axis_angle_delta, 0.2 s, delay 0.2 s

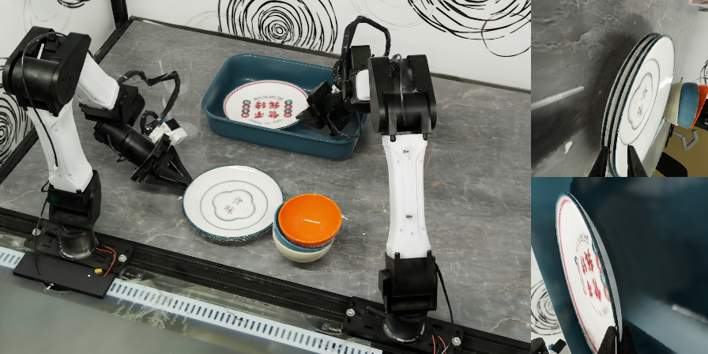R 449 2 48, 18 75 -63, -18 -61 -77, 4. L 188 174 48, 4 -82 -58, 3 -58 82, 16. Camera -765 -302 1089, 68 22 -70, 31 -95 0

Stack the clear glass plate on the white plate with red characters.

right position: 0.2 0.2 0.3; rotation: 0.76 -0.57 0.32 0.7; gripper: 0.0
left position: 0.0 0.0 0.0; rotation: 0.87 -0.44 -0.22 0.2; gripper: 1.6
